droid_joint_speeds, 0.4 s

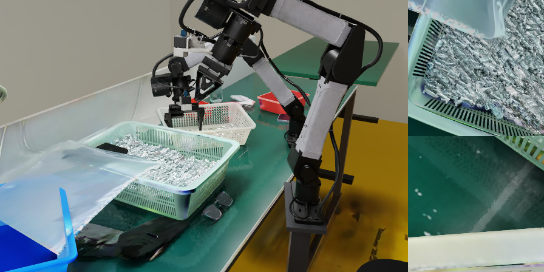R joints 11 130 106 -75 -38 -102, 381 -52 79, -22 59 -78, 94 34 -1, 90. L joints 12 76 99 -85 7 11, 273 270 320, 49 -1 -87, 0 -100 1, 92. Camera 127 1165 586, 14 -91 -39, -99 -16 0

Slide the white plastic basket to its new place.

[0.08, 0.00, -0.01, 0.08, -0.02, 0.10, 0.00, 0.00, 0.00, 0.00, 0.00, 0.00, 0.00, 0.00]
